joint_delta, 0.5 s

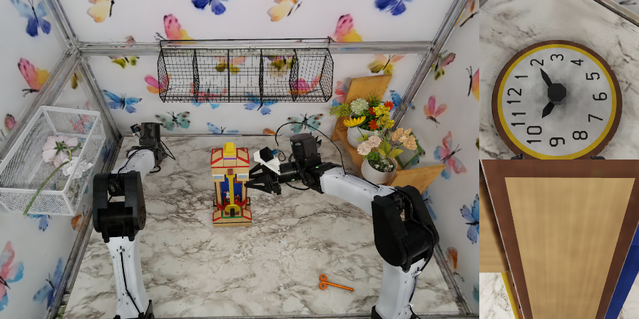R joints 22 112 80 -2 -63 -31, 374 35 195, -3 96 -26, 100 3 -1, 31. L joints 3 129 99 -18 -18 -26, 575 395 78, 61 35 -71, 56 -82 7, 37. Camera -120 62 867, 65 0 -76, -1 -100 0

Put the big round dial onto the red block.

R497500499503501505485 L515589608489501508499
